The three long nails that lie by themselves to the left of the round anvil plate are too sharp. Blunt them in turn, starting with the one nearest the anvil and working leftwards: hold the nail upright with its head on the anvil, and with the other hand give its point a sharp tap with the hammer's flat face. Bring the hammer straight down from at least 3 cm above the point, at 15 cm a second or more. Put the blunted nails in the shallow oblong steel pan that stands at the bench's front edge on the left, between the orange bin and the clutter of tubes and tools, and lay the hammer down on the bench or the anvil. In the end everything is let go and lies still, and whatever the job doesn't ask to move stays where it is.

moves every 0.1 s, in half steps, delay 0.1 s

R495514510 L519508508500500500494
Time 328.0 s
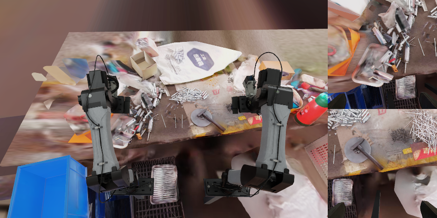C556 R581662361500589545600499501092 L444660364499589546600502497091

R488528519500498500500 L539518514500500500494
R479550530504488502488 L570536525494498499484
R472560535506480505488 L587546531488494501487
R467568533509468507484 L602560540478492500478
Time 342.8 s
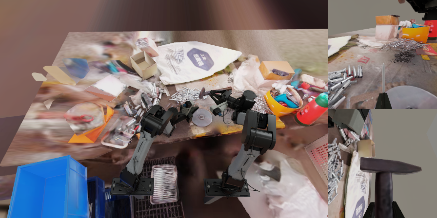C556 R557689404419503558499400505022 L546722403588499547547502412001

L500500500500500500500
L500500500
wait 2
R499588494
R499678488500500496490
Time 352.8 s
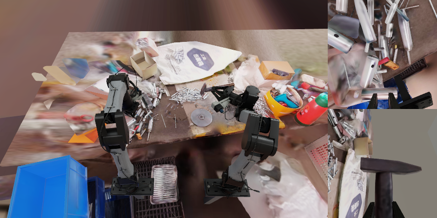C556 R558681404420505560497400505022 L459704378510599490592487462019

L652482529507438515500
L649486541508436517506
L646494543508436517500
L643512540507446515505
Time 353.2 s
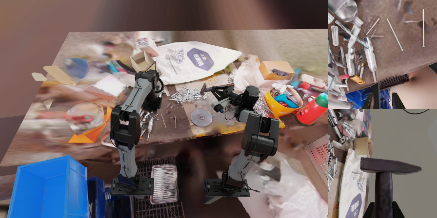C556 R558681404420505560497400505022 L486703383504600494598495483026

L641522538507456511500
L606556529505468507500
L572584521506476505500
L539590512504482504500
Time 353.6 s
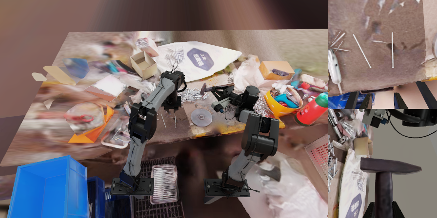C556 R558681404420505560497400505022 L508714388503600497600497497029

L514594499499488508500
L505578494499492508500
L505562492499494506500
L505540492500496504500
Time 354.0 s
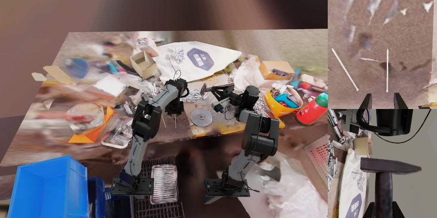C556 R558681404420505560497400505022 L508726388502600497600498500029

L503528494
L502516496
L504510496
L504506496
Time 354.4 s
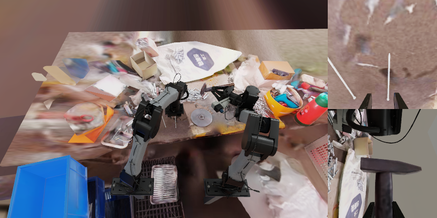C556 R558681404420505560497400505022 L508729388501600496600499501029

L504506496
L504506496
L504504498
L504504498
L504504498
L504504498
L504504498
L504504498
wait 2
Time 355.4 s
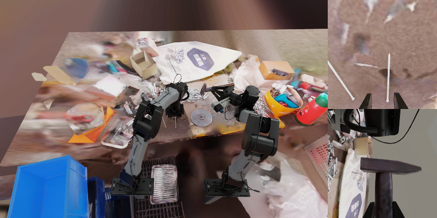C556 R558681404420505560497400505022 L509730387500600496600500501029

hold
hold
L504504500
L506510501
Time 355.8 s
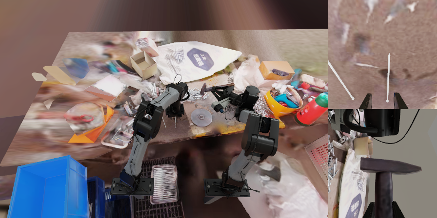C556 R558681404420505560497400505022 L509730388500600497600500502029

L506514499502500502500
L504516496
L503518494
L502516496
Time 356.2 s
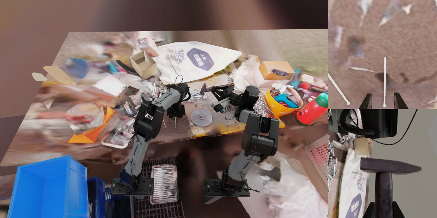C556 R558681404420505560497400505022 L510733388500600498600500501029

L500518496
L500520496
L500518496
L498518496
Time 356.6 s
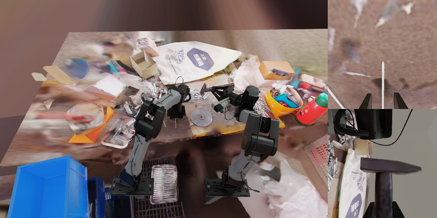C556 R558681404420505560497400505022 L511735388500600498600500502029

L498518496
L496516496
L496516496
L496518496
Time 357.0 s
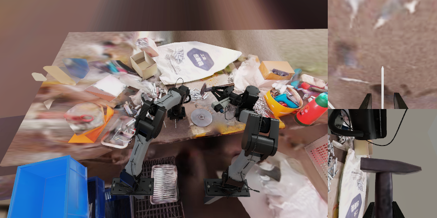C556 R558681404420505560497400505022 L511737388500600498600500502029

L500500500500500500500
hold
hold
hold
L500504500500500500486
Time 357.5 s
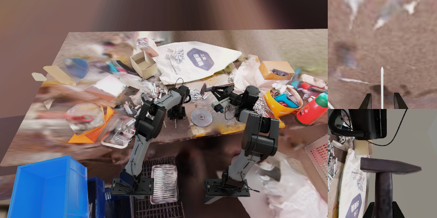C556 R558681404420505560497400505022 L511737388500600499600500502029

L498506498500500500486
L498506498500500500478
L496506496498500500484
L497506494
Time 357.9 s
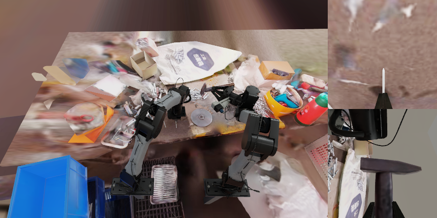C556 R558681404420505560497400505022 L511737389500600500600500502001

L497506494
L497506494
L497506494
R500508500 L497484494
R500516500 L496460496
R500530500 L500438500511508493500
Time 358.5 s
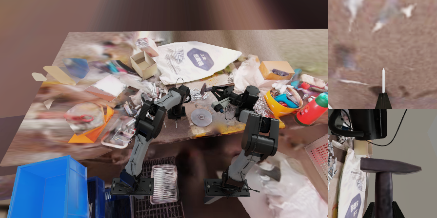C556 R558681405420504560497400502022 L510736387498600497600502502001

R500548500 L509420515528514483500
R498566498490500503490 L509410513545524472500
R498582498485500505490 L505406509554534467500
R498586498481500504490 L500414500555540469500
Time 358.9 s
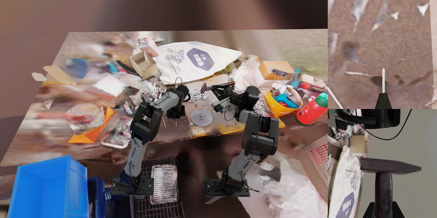C556 R558682405420502560495400497022 L512727390513597521599489491001

R500578498481500504490 L499428492551542471500
R498564496485500505490 L499438490549542473500
R499556494485500505490 L499440492549542473500
R499554494483500504490 L505438494551544471500
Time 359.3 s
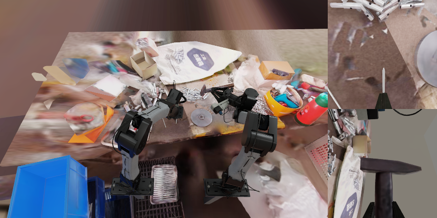C556 R558684405420502560495400497022 L513720391534583545593479469001

R498552496483500504490 L513438493553544471500
R498552496483500504490 L523448492553546471500
R498552496483500504490 L531458491551546473500
R498552496483500504490 L535472489551546475500
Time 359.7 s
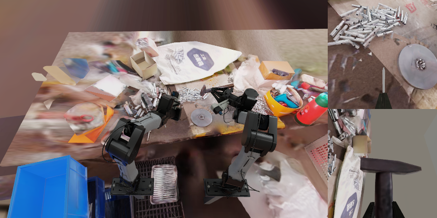C556 R558684405420502560495400497022 L518713394556557560581478445001

R498552496483500504490 L537480488551546473500
R500552496483500504490 L537500488549546475500
R500552496483500504490 L536522483544544480500
R498544496487500505490 L536524483544544480500
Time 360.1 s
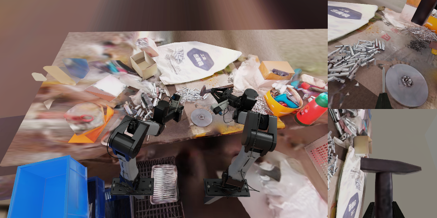C556 R558687405420503560496400500022 L525710395575524561565487425001

R499534494490500503490 L537518488546544479500
R498532496490500503490 L549524497538538486500
R498532496490500503490 L561526510527532491500
R498532496490500503490 L570508523521522494500
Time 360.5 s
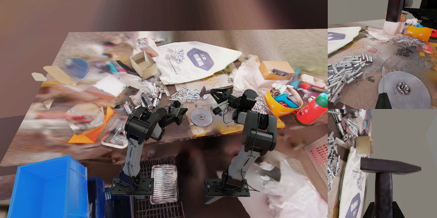C556 R558687405420503560496400500022 L532717397585507552552495415001

R498532496490500503490 L574498526517514496500
R500532496490500503490 L564494521512510497500
R500532496490500503490 L552496521510506499500
R498532496490500503490 L534496522508502501500
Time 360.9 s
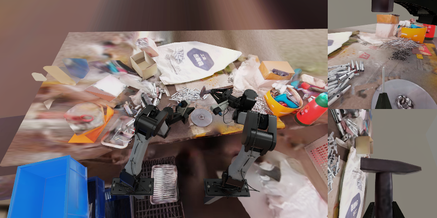C556 R558687405420503560496400500022 L542719400588504547547497412001

R498532496490500503490 L524494519508500501500
R498532496490500503490 L515488514508500501500
R498532496490500503490 L509488511508500501500
R498532496490500503490 L505486509508502501500
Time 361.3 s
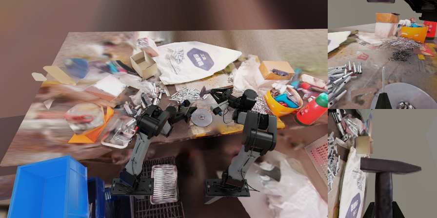C556 R558687405420503560496400500022 L543719401588504547548497412001

R500528496492500503490 L505486509508502501500
R500516498 L505486507508502501500
R500506500 L505486507508502501500
L505486507508502501500
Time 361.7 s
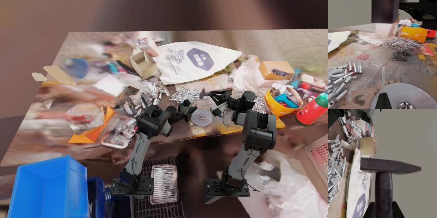C556 R558691404420505560497400504022 L543719401588504548548497412001

L505486507508502501500
L505486507508502501500
L505486507508502501500
L504488504508502499500
L502492502
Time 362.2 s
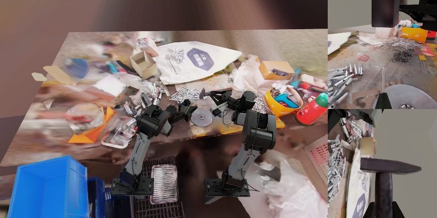C556 R558691404420505560497400504022 L544718402588504548548499412001

L502496500
L500496500
L500494502
L500494500
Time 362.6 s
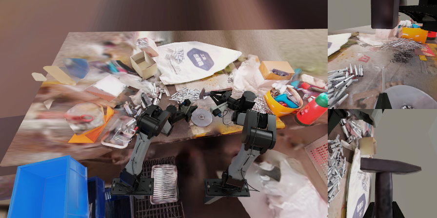C556 R558691404420505560497400504022 L544718402588503548548499412001

L500494500
L500494500
L500494500
L500494500
L500496502
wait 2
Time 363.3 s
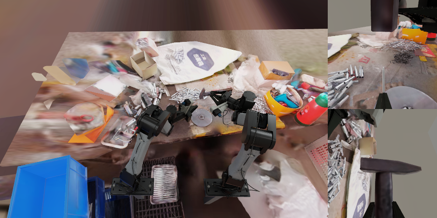C556 R558691404420505560497400504022 L544718402588503548548500412001

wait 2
L504504498
L508508499
L510512501
L512512499
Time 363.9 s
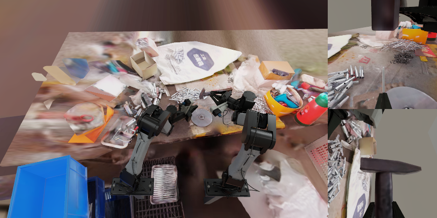C556 R558691404420505560497400504022 L545719403588502548548500412001

L510512497
L508514497
L506514499
L504516498
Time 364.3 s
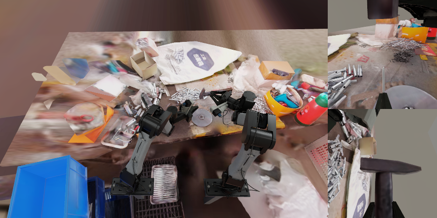C556 R558691404420505560497400504022 L546721402588502547547500412001

L504518498
L504522496
L503526494
L503532494494500503500
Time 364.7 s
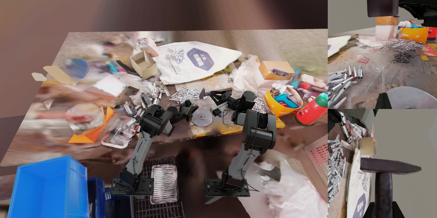C556 R558691404420505560497400504022 L546721403588500547547502412001

L501536494493500505500
L500500500500500500500
L500500500
hold
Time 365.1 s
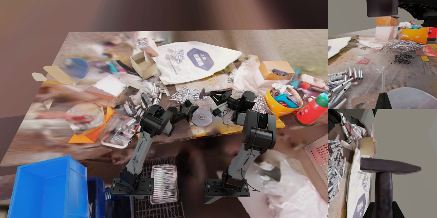C556 R558691404420505560497400504022 L546721403588499547547502412001

hold
R496576496500500498490
R495650493
R495648489490500497490
R495596489486500499490
R500500500500500500490
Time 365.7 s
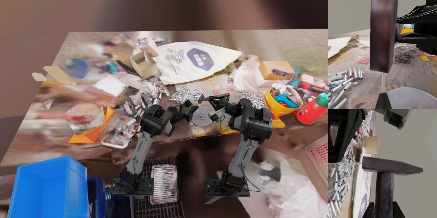C556 R558703405420502560496400498022 L546721403588499547547502412001

hold
R500504500
R500506500
R500506500
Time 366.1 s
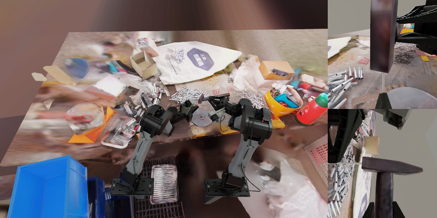C556 R558703405420502560497400499022 L546721403588499547547502412001

R498478500
R498452500496500500490
R498416498496500500490 L494478497
R496386500502500496490 L491458493
R496370504515500493490 L460430478498500502500
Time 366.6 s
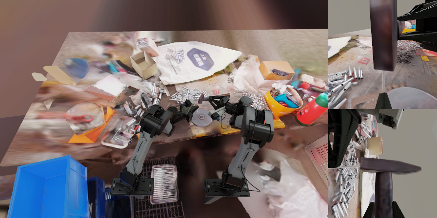C556 R558700404420508560500401513022 L546721403588501547547501412001

R497368506521498492490 L431404463498498502500
R496398504519498494490 L402396454491494511500
R494422499515498493490 L384406450480492518500
R494440499515498495490 L380424452475492526500
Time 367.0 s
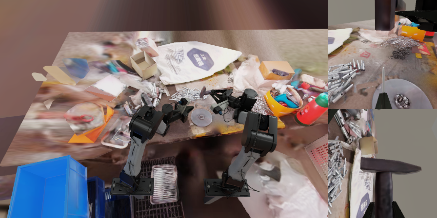C556 R558688405421507560500401512022 L532712396586517549551492414001

R494444499517498494490 L384436456475492528500
R494448499517498494490 L385446462477492528500
R494448499517498494490 L385454466477494530500
R494448499517498494490 L384458476479494530500
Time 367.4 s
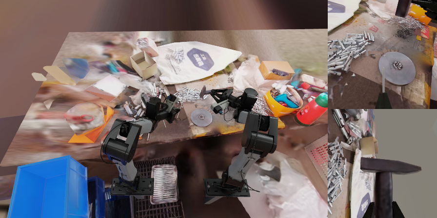C556 R558688405421508561499401512022 L508710385573553543561476424001

R494446499517498496490 L388448493483496530500
R494448499517498496490 L389442503487496529500
R494448499517496496490 L389448505487498531500
R494448499515496495490 L383458508486496535500
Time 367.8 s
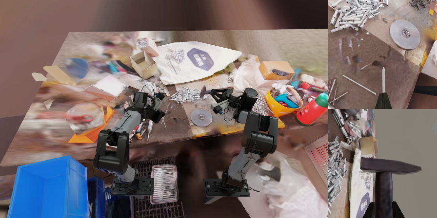C556 R558688405421508561499401511022 L491707381562572531568470433001

R494450499515496495490 L378468512484496539500
R494450499517498496490 L374486513480496540500
R492450497517496496490 L370498509474496542500
R492452497515496495490 L367498507472496543500
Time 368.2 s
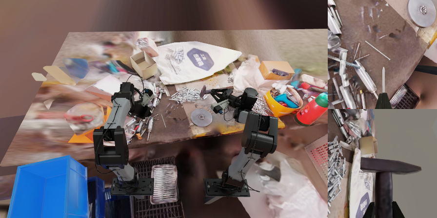C556 R559687405421507561499401510022 L471703378546587516576470443001

R492454497513498495490 L365498507471496545500
R494454497513498495490 L359500504471494545500
R492452497515496495490 L352502497469494545500
R492450497517496496490 L348504491476496538500
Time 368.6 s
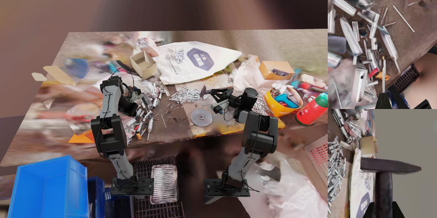C556 R559688405421508561499401512022 L451702376527596496584474453001

R492450497517496496490 L348504489485498529500
R492450497517496496490 L367510485494502519500
R492452497515496495490 L387518485499504512500
R492452497515496495490 L423530488501506506500
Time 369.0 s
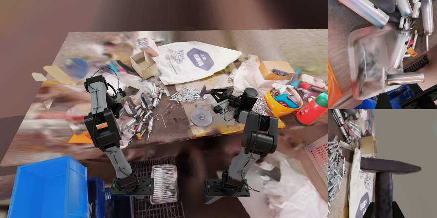C556 R559687405421507561499401511022 L427704373517598490588480457001

R492452497515496495490 L446538495502506504500
R492452497515496495490 L472538495500506502500
R492452497515496495490 L487538491
R492452497515496495490 L493528493
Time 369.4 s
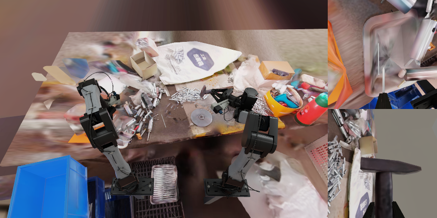C556 R559687405421507561499401511022 L423708373516598490587482455001

R492452497515496495490 L493518493
R494458497513496495490 L492514495
R494472497508498497490 L492514495
R494490497 L492514495
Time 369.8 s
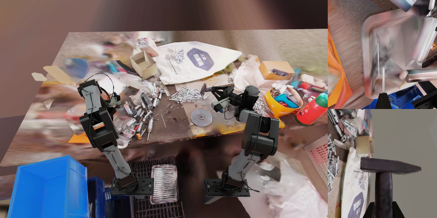C556 R558681405421506561497400505022 L423709373516598490587481454001

R496498498 L492514495
L492514495
L492514495
L494510495
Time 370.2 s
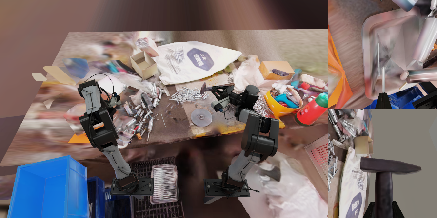C556 R558681405421506561497400505022 L423709373516598490587481454001

L494508495
L494508495
L496506496
L496504498
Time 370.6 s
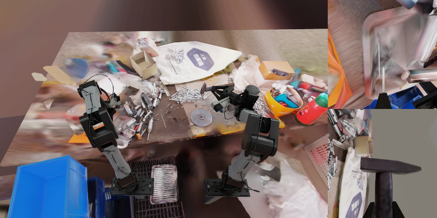C556 R558681405421506561497400505022 L423710372516598489587481455001

L498504498
L498504500
L498504500
L496504498
L498504500
L498504500
L496504498
L496504498
L498504498
L498504500
L498504498
L498504500
L498518498
L500532498
L507556493
L511572489
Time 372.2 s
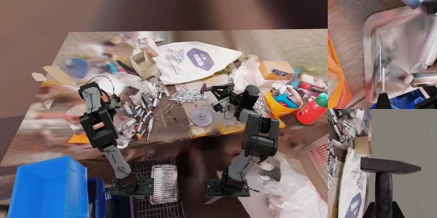C556 R558681405420505560497400505022 L422715373515598491587482454001

L516580485
L518582486
L515568487
L517554490
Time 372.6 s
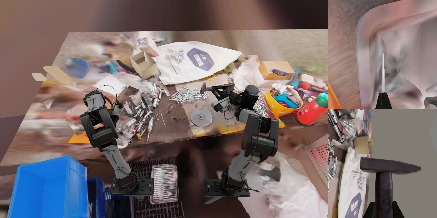C556 R558681405420505560497400505022 L424729370515598490587482454001

L515532493
L512520497
L510512499500498500514
L508506501500498500511
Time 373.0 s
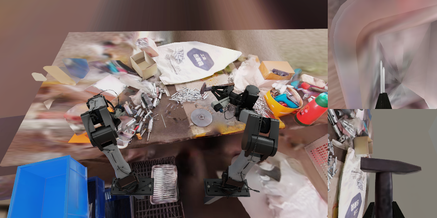C556 R558681405420505560497400505022 L424732370515598490587482454009

L508504501498498500506
L508502501
L508502501
L508502503
